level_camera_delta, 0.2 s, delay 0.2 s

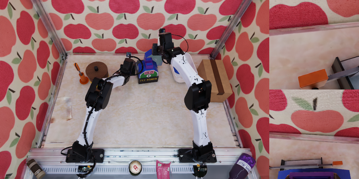R 147 737 746, -18 60 78, 98 12 13, 45. L -28 908 745, 10 51 86, 99 -1 -11, 0. Camera 963, 1 86 51, 100 -1 0

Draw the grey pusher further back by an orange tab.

R473501506501498514455 L501498499501500500500
